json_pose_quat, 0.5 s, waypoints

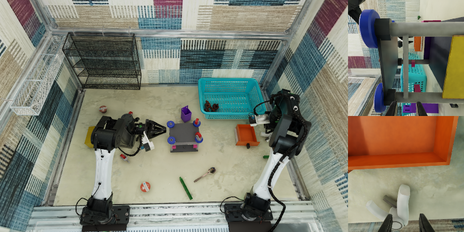R 386 -478 56, -2 0 -100, 99 -11 -2, 31. L 376 60 80, -6 -100 0, 1 0 -100, 21. Camera -168 33 982, 57 -3 -82, -2 -100 1
{"right": {"position": [0.386, -0.478, 0.056], "rotation": [0.007, -0.746, -0.666, 0.010], "gripper": 0.031}, "left": {"position": [0.376, 0.060, 0.080], "rotation": [0.015, -0.025, -0.705, 0.708], "gripper": 0.021}}

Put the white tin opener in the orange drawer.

{"right": {"position": [0.381, -0.483, 0.019], "rotation": [0.000, -0.754, -0.657, 0.003], "gripper": 0.030}, "left": {"rotation": [0.016, -0.023, -0.706, 0.708], "gripper": 0.020}}
